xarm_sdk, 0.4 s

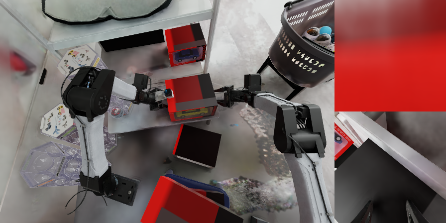R 528 -18 187, 9 90 -43, -71 -25 -66, 50. L 439 226 193, 34 -56 -76, -92 -35 -16, 50. Camera 95 24 916, 36 22 -90, 26 -96 -13
right.set_servo_cartesian([528.3, -17.5, 187.4, -123.3, 38.0, -27.7])
right.set_gripper_position(452)
left.set_servo_cartesian([438.7, 225.6, 193.2, -168.1, -39.3, -77.0])
left.set_gripper_position(451)

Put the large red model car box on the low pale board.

right.set_servo_cartesian([498.6, -4.1, 159.2, -126.8, 41.8, -27.1])
right.set_gripper_position(454)
left.set_servo_cartesian([450.4, 202.9, 208.9, -163.1, -43.9, -84.5])
left.set_gripper_position(447)
